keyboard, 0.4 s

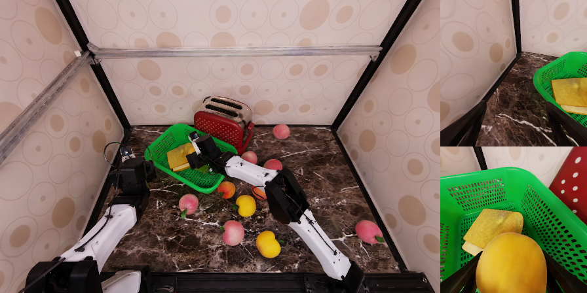R -109 728 559, -49 59 64, 80 0 61, 81. L -329 623 412, -49 42 77, 87 14 48, 91. Camera 800, 0 77 64, 100 0 0

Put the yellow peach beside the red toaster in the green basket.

R> a7 f16 w8 x5
